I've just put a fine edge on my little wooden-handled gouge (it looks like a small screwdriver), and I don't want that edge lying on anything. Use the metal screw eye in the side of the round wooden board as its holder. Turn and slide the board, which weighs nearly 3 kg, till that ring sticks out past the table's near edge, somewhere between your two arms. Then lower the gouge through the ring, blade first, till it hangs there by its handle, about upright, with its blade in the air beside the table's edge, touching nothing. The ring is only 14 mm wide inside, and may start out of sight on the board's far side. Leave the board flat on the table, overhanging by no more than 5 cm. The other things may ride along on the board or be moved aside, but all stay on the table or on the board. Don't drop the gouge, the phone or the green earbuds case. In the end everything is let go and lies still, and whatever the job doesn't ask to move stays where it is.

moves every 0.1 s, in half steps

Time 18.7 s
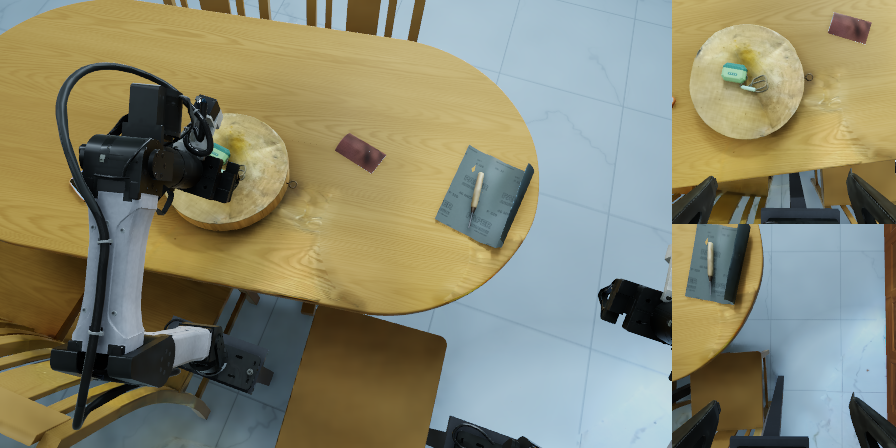C568 R617665284514587546595501468092 L445667338512589543595503469092

L509516511498482498495
L518530522496462498495
L527542531494442495493
L524548537492428495495
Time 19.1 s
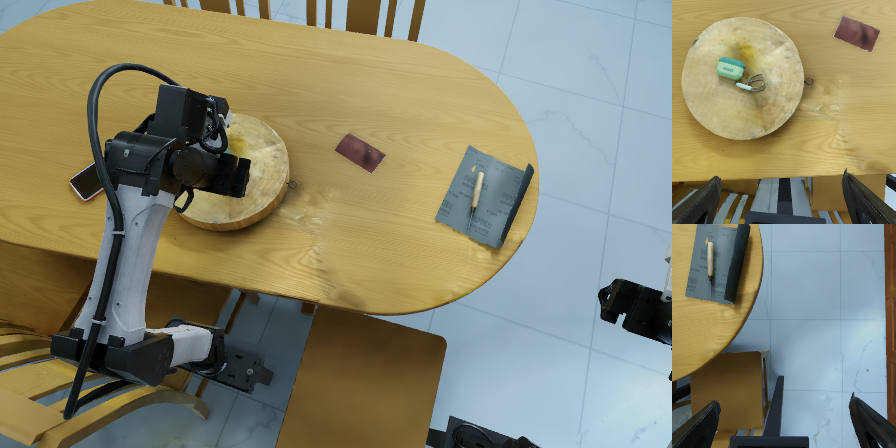C568 R617665284514587546595501468092 L450673340507591542598501482084

L520552540492420495493
L518552542494416495495
L520548540497414494492
L520546540499414494494
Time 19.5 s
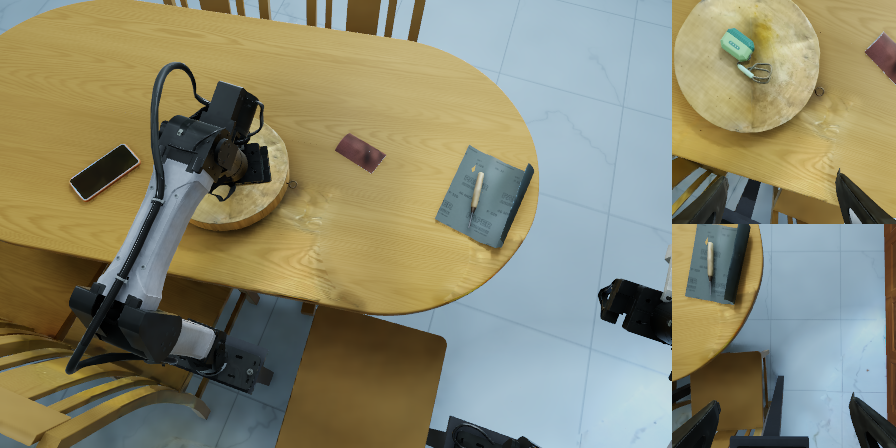C568 R617665284514587546595501468092 L455681345495593536599500514076

L522544542501414494492
L523538547502414496495
L527530549507414495493
L527528547507416495495
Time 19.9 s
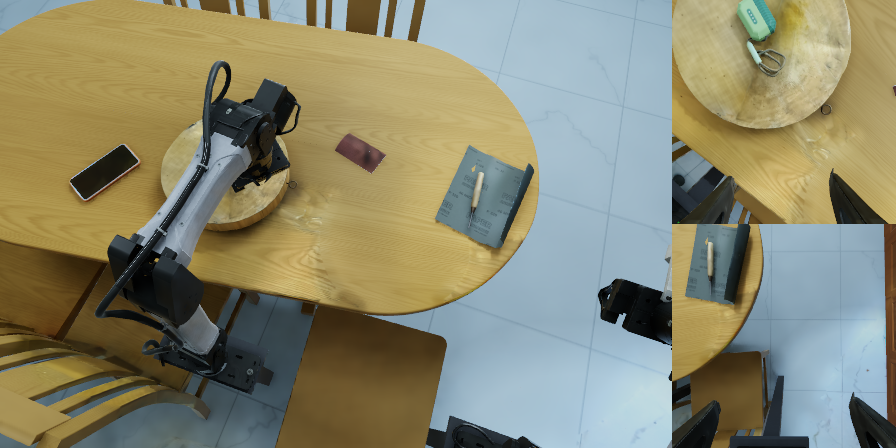C568 R617665284514587546595501468092 L461693351482595524583502555065

L530530545507416495492
L532532545507418495494
L535540548506418497492
L537548548506420497495
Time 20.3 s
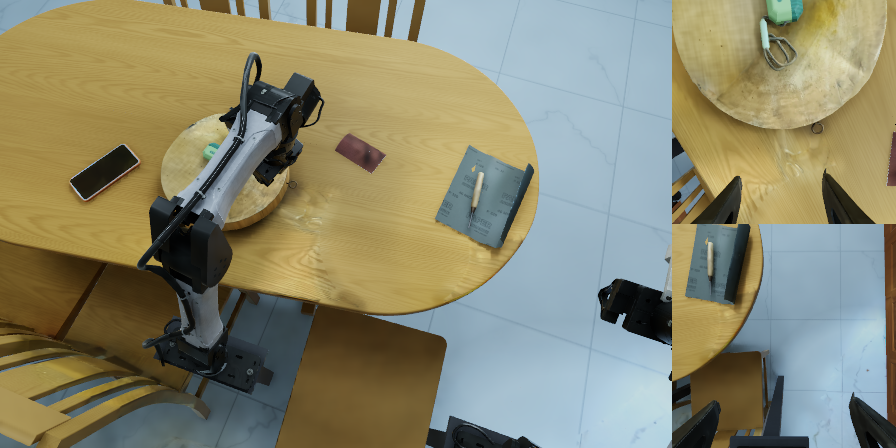C568 R617665284514587546595501468092 L467701357475596512556504583055

L541566550506422497493
L543582549505424494495
L542594542505440494500
L539598534505456494500
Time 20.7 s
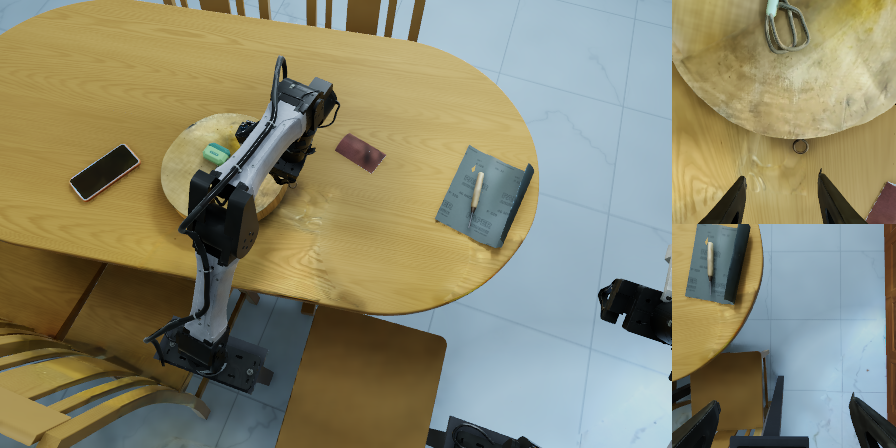C568 R617665284514587546595501468092 L472717364472596502525505597049

L533580528507474495500
L526566517504486496500
L516542504500492500500
L510526497
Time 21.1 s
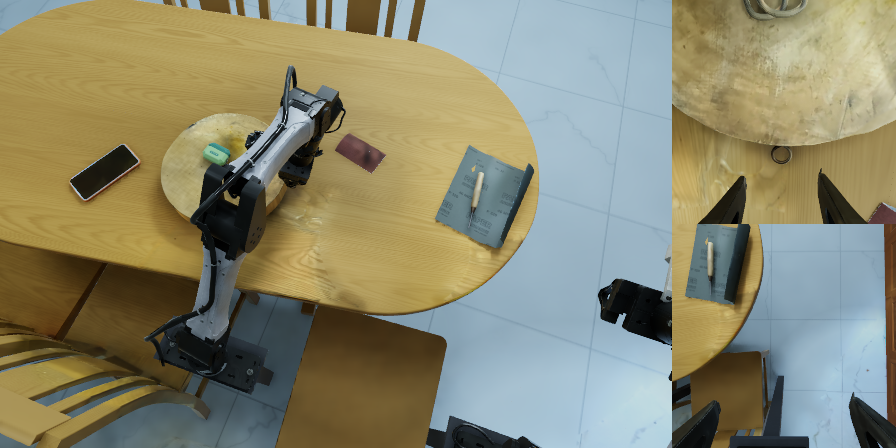C568 R617665284514587546595501468092 L475726368474596502517502599049

L508514497
L508510499
L508510499
L506508499
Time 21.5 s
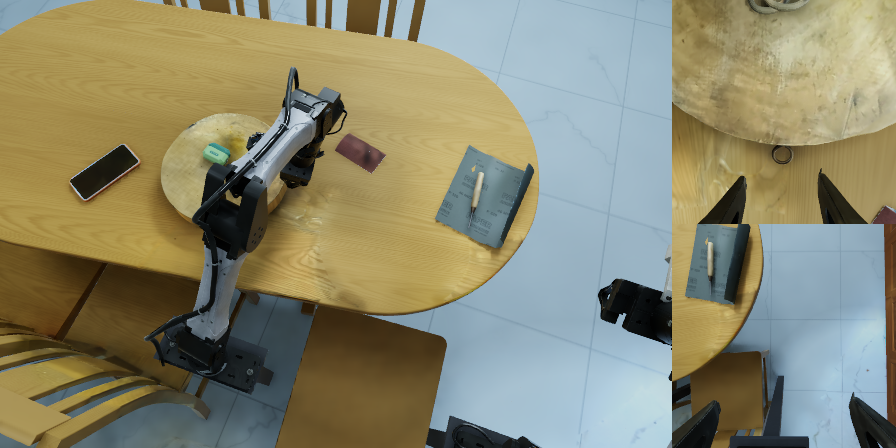C568 R617665284514587546595501468092 L476727367474596502516503599049

L504506498
hold
hold
hold
L500516500
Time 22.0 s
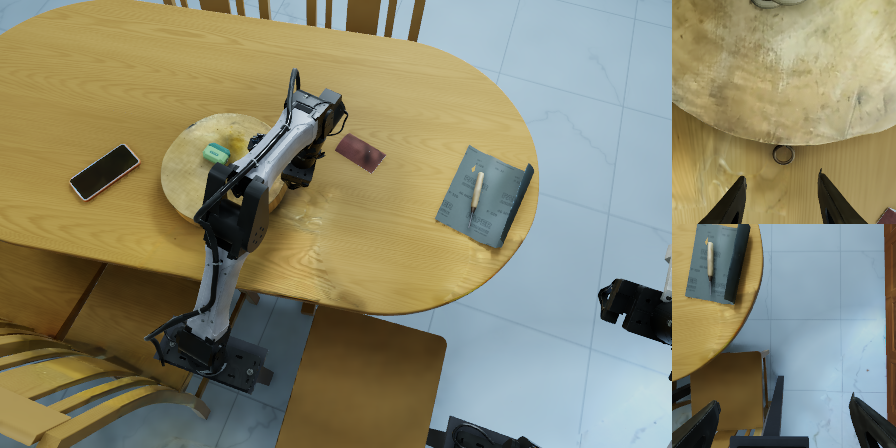C568 R617665284514587546595501468092 L476727367474596502516502599049

L498532498
L491542493
L487544493
L484540494
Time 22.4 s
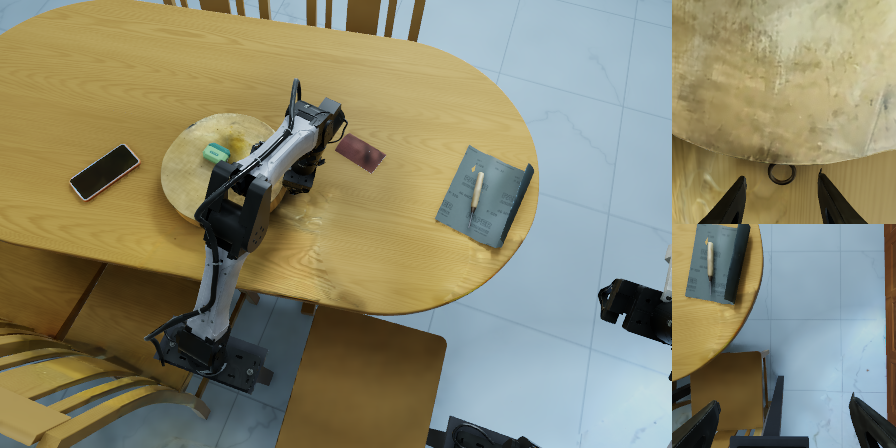C568 R617665284514587546595501468092 L476735367474596502516502599049

L480538498
L482524484
L485510470496502500500
L494500463492502497500
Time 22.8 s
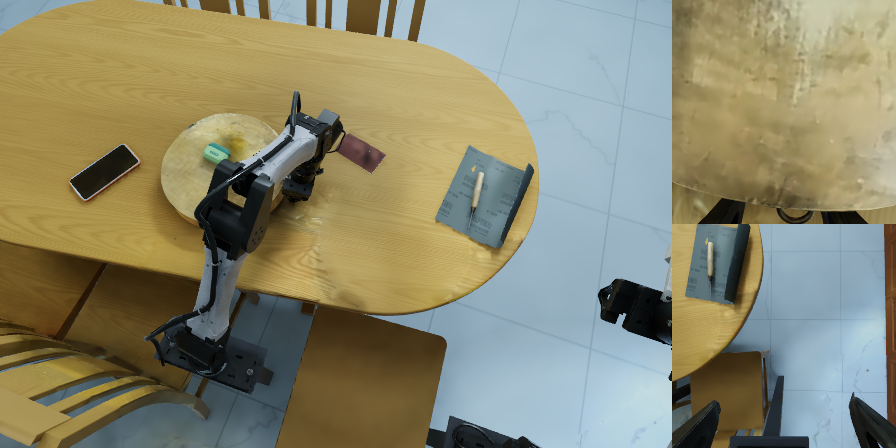C568 R617665284514587546595501468092 L475741365473596502516503599049

L502496462488502495500
L505500450485504492500
L509502433481506492500
L502502418481510494500
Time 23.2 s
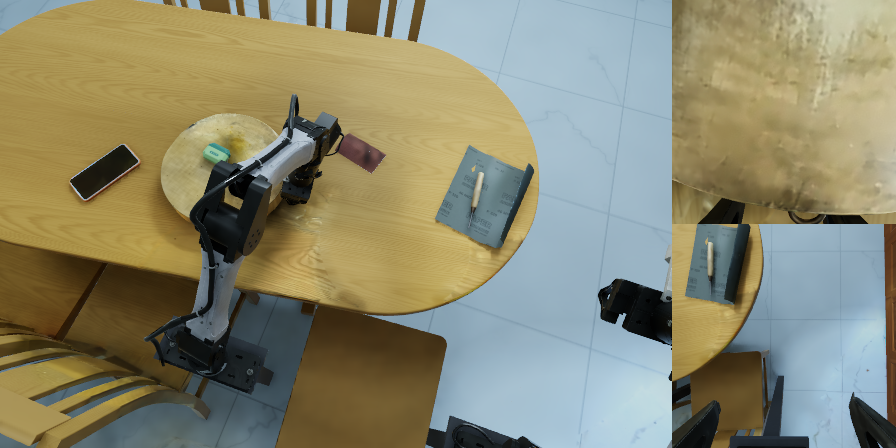C568 R617665284514587546595501468092 L475741363474597502516502599049

L497502407478512496500
L494502403480514496500
L492502405480516496500
L486502402480516496500
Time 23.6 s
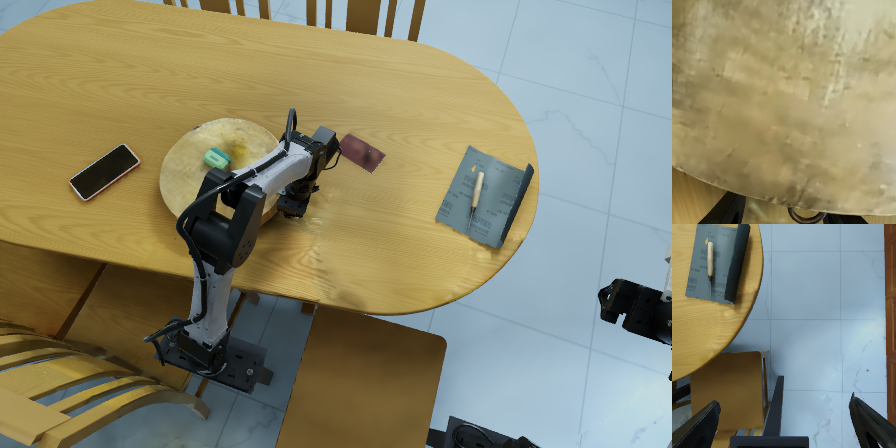C568 R617665284514587546595501468092 L473741354475597503521503598049

L484500404482516498500
L479502405482516498500
L475500407482516500500
L473500409482516500500
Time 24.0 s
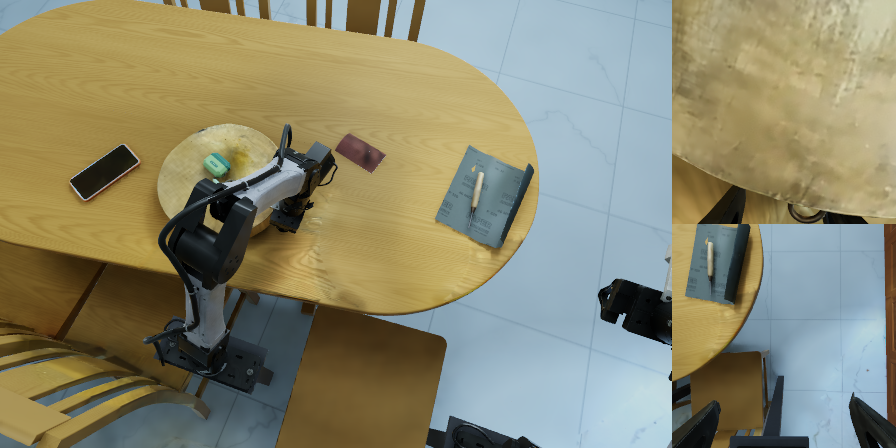C568 R617665284514587546595501468092 L471741346475597503527504596049

L471500411484516500500
L467500412484516502500
L465500414486516503500
L462500416486518503500
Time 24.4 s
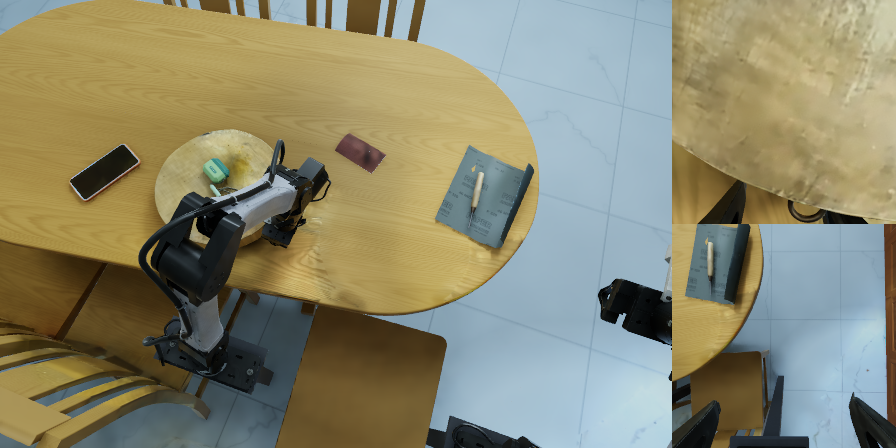C568 R617665284514587546595501468092 L466741336475597505534504594049

L460500418486520503500
L456498419486522503500
L454498423488524503500
L451498425487526505500
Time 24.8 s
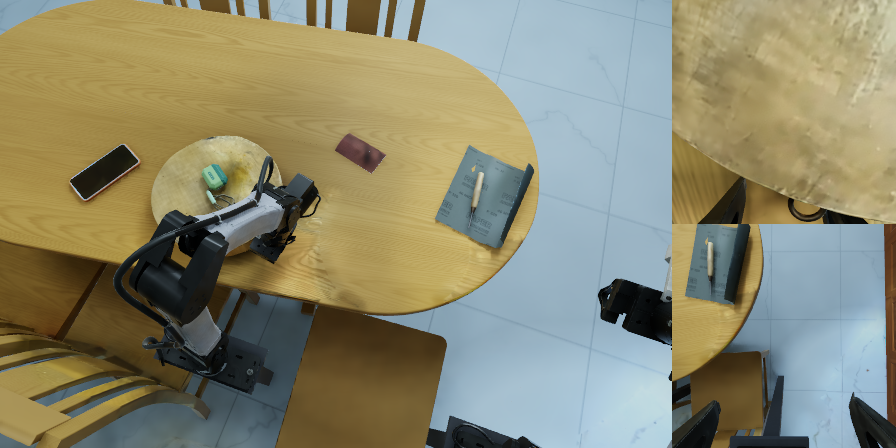C568 R617665284514587546595501468092 L462741329476597506541505591049

L451498427487526505500
L449498430489526505500
L447498432489526505500
L444498436491526505500
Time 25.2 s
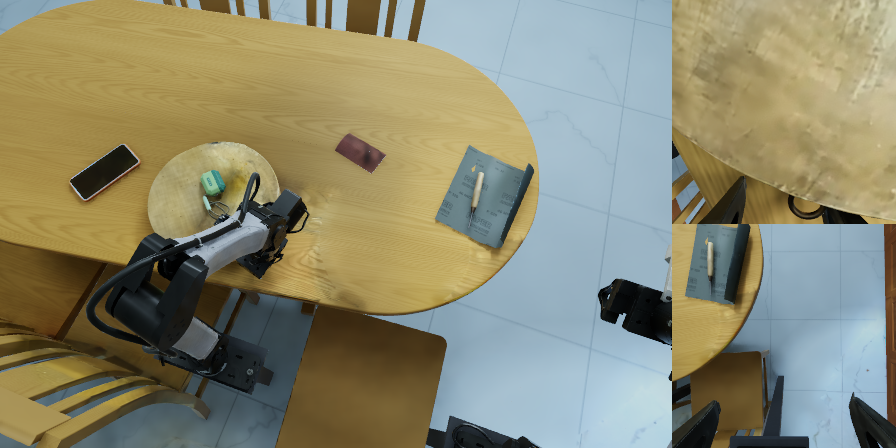C568 R617665284514587546595501468092 L457741321476597508552506585049

L444498440491526505500
L440498442491524507500
L437498443491524507500
L435498445493524507500
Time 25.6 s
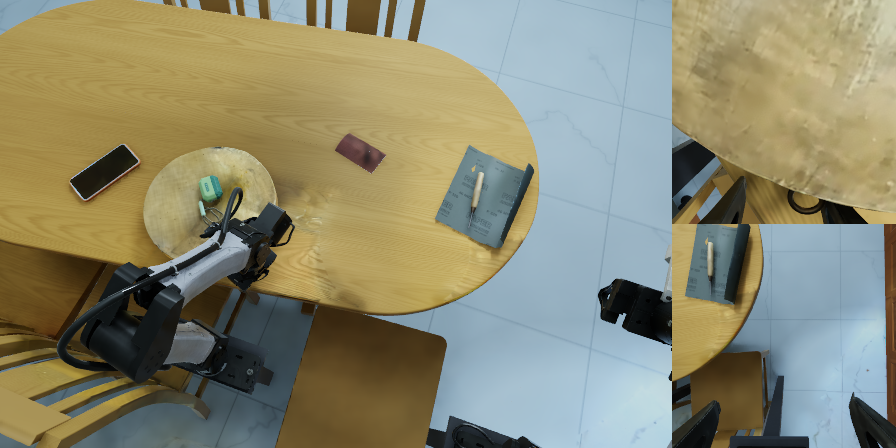C568 R617665284514587546595501468092 L450740313478597511563505577049

L433500447493524509500
L435500451493522511500
L436500455493520511500
L447502464493514511500
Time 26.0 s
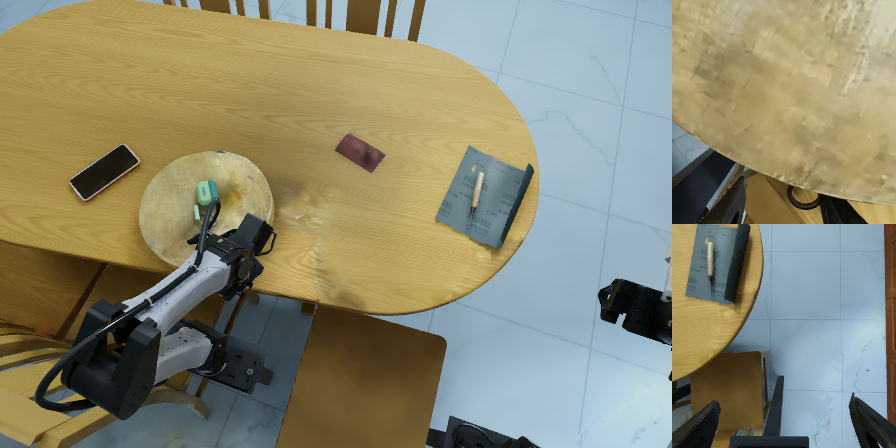C568 R617665284514587546595501468092 L444740309481597514571504571049

L459502472493510513500
L475500487497506510500
L484496498502502504500
L495486510504502500500
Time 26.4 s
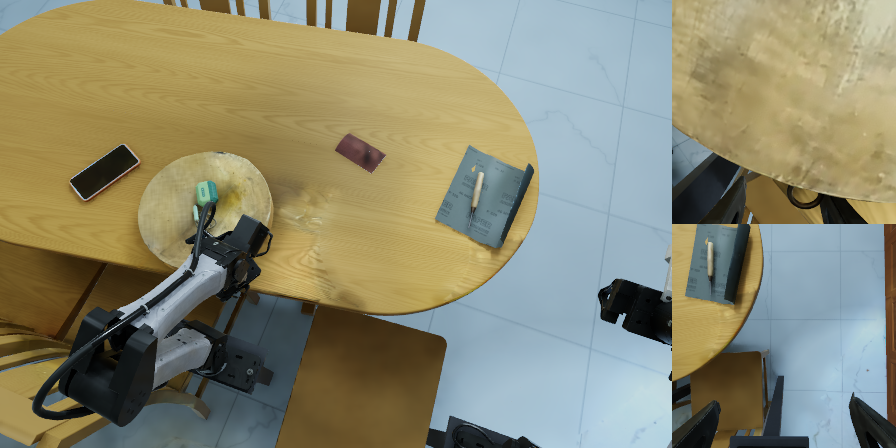C568 R617665284514587546595501468092 L443740308481597515573504568049

L504478519508502499500
L509448513508500499500
L513420509508500499500
L511406511510500497500
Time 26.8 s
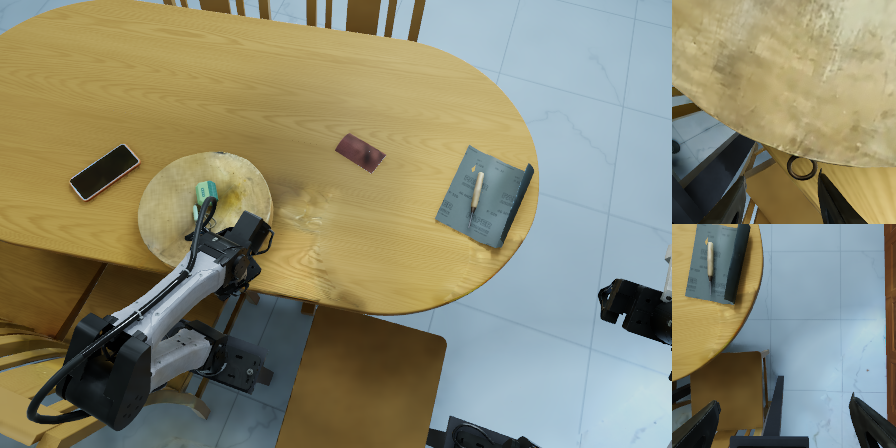C568 R617665284514587546595501468092 L444733307480597512574506567049

L506406517512498497500
L504434521512498497500
L504458521512498497500
L501476512510500499500
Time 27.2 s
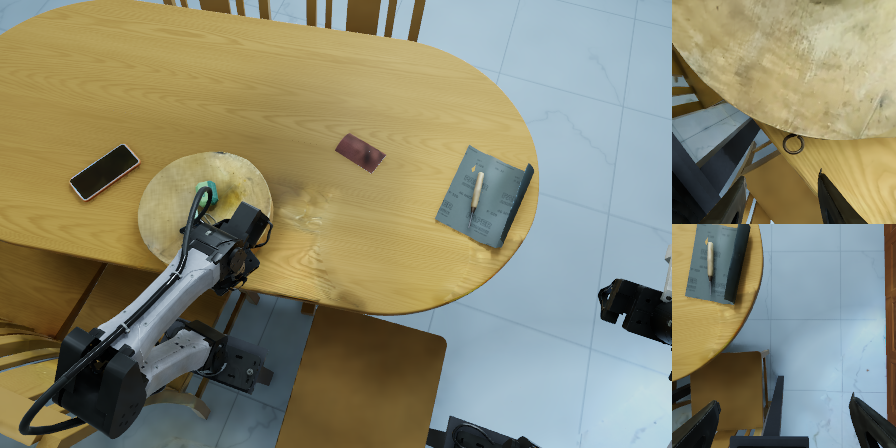C568 R617665284514587546595501468092 L445726308481597514573505568049

L499478512510500499500
L499478512510500499500
L499478512510500499500
L499482510508500501500
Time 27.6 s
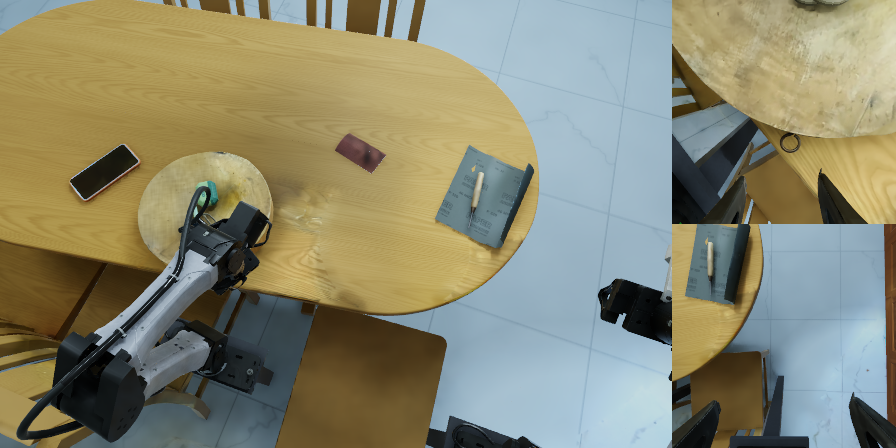C568 R617665284514587546595501468092 L445724309482597516573502568049

L497490506
L498496504
hold
hold
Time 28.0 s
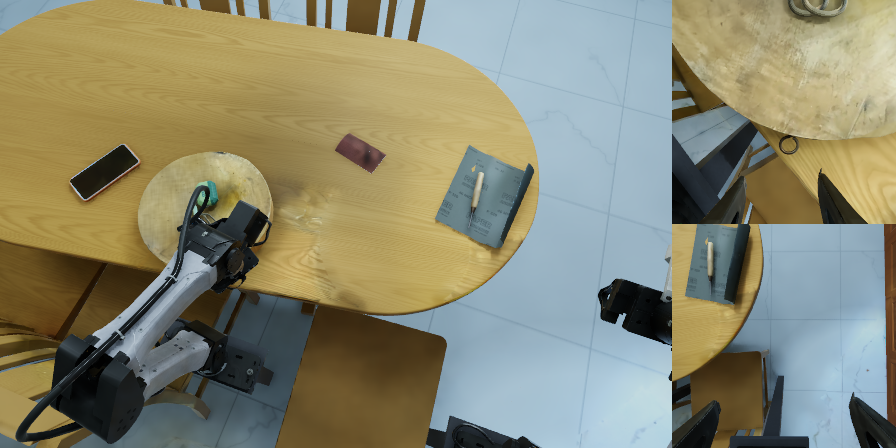C568 R617665284514587546595501468092 L445724310481597518573502568049

hold
hold
L484482515498496496500
L469466529495492493500
L446458553491490487508
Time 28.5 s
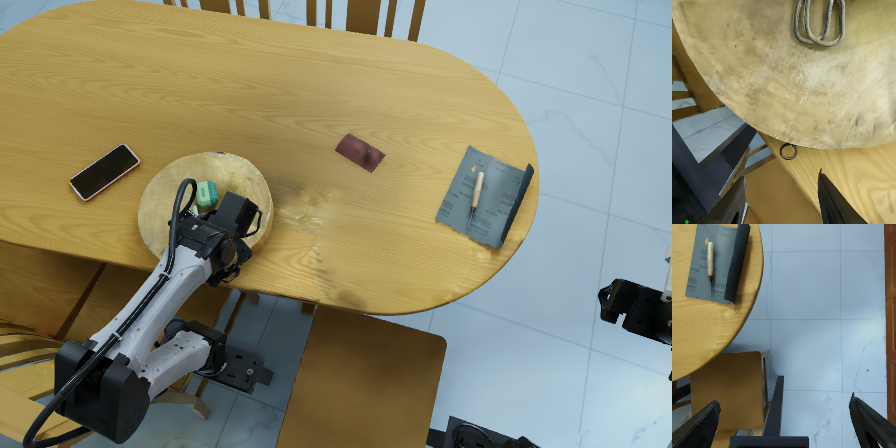C568 R617665284514587546595501468092 L441719313481597518569500572051

L433462564486492482508
L422482573482496478510
L422496578482498476507
L421508580481500474509
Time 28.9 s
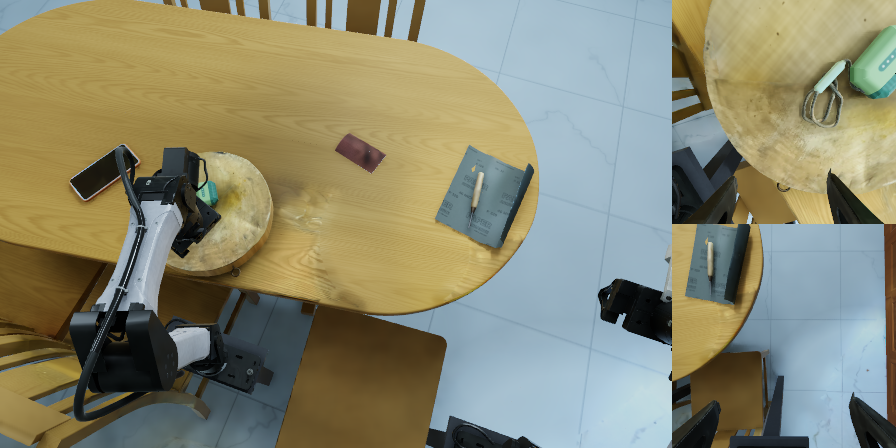C568 R617665284514587546595501468092 L426714327487599508559501580064

L421510582483498472506
L421510586487496471508
L419512586489492471506
L417512588489490471509
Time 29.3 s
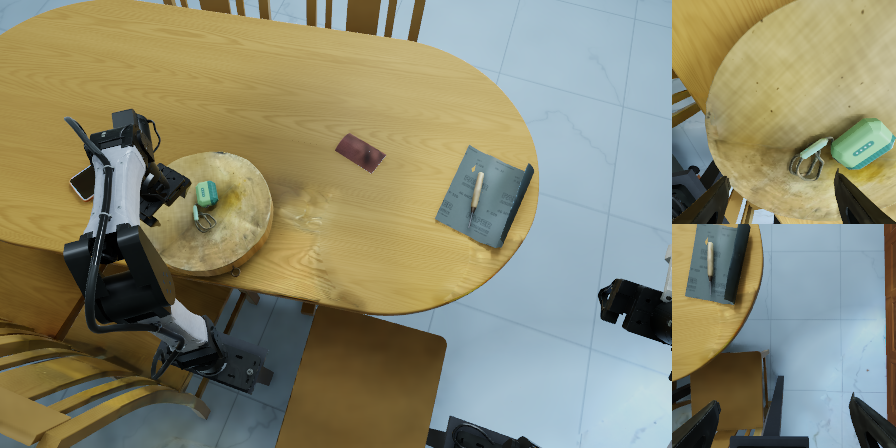C568 R617665284514587546595501468092 L411713341498600499553502585075

L416512590489488471506
L414518592491486471508
L412524592493484471506
L421548582495484473505
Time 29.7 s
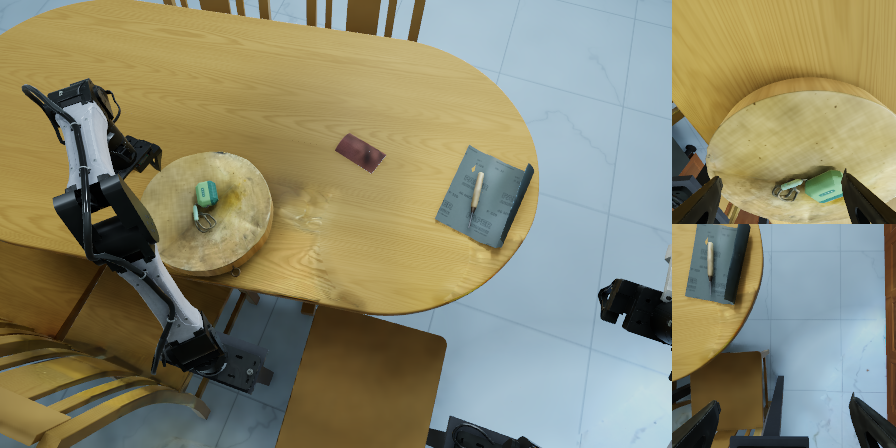C568 R617665284514587546595501468092 L395714356509599491546504589085

L428570575496486476500
L450578553496490479500
L464576539498492482500
L482550518497494486500
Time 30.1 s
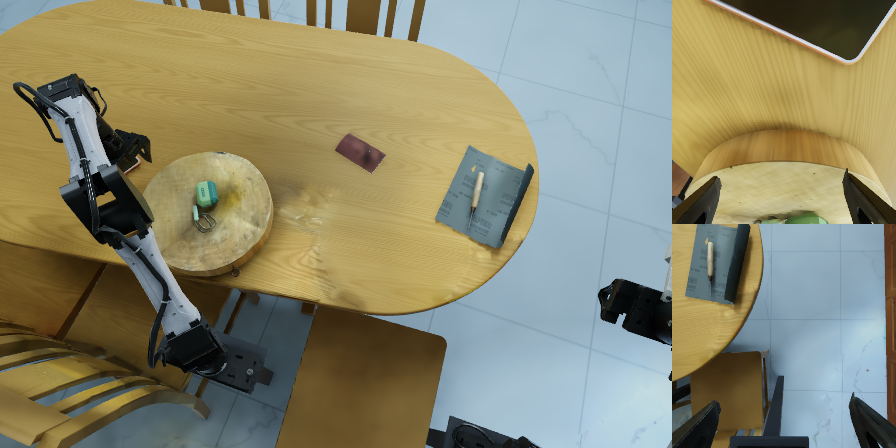C568 R617665284514587546595501468092 L387724365515598490541503591086

L493528505499496488500
L498518500499498490500
L498518498497498490500
L498518498497498490500
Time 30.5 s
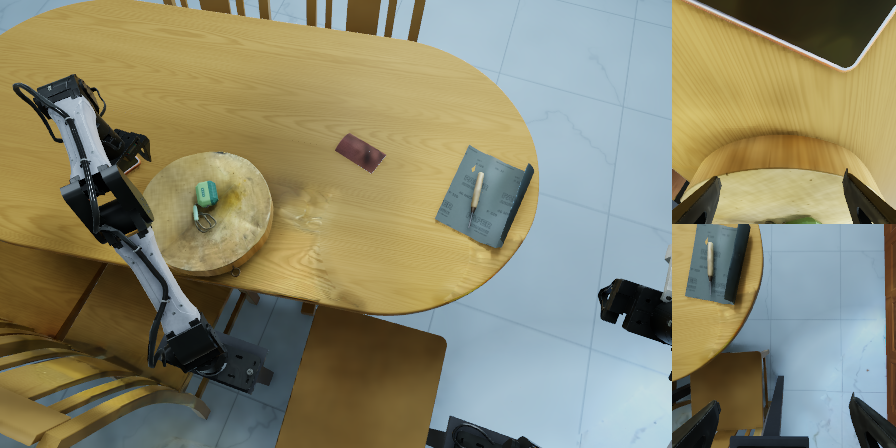C568 R617665284514587546595501468092 L386724366515598490541503591086

L498520496497498488500
L498518496497498490500
L498512498497498492500
L500506500
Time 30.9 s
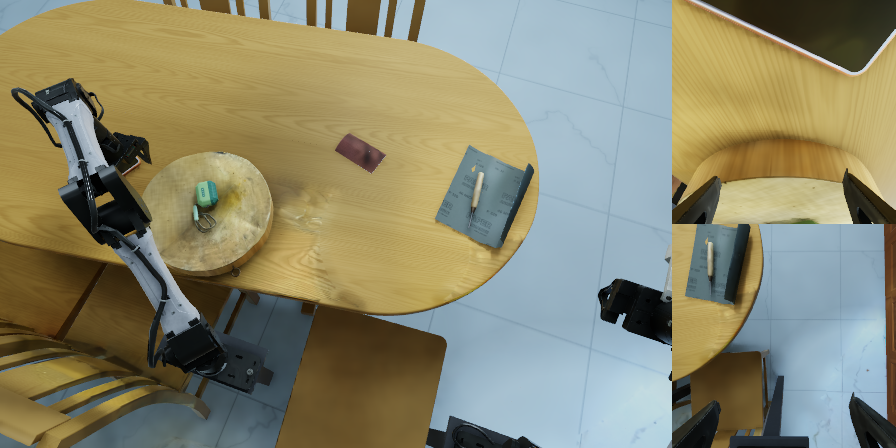C568 R617665284514587546595501468092 L386726366519598490539501592086

hold
hold
hold
hold
L502518498500500500500
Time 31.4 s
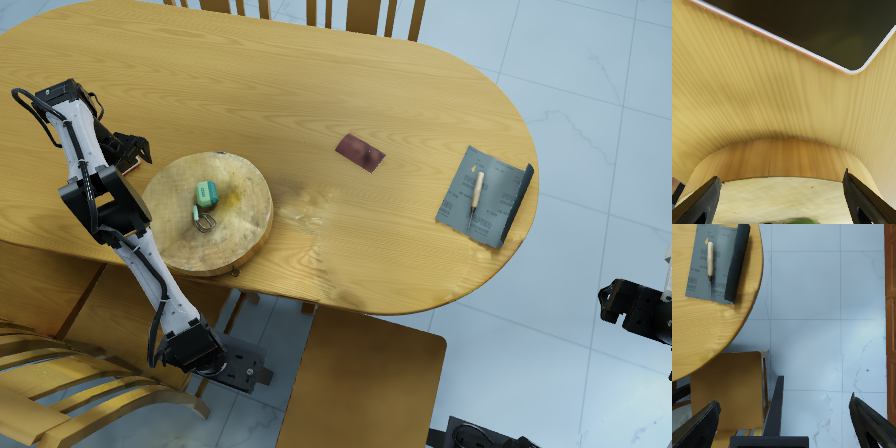C568 R617665284514587546595501468092 L386727366520597491539501592086

L504534496
L509544493
L511532493
L513510495
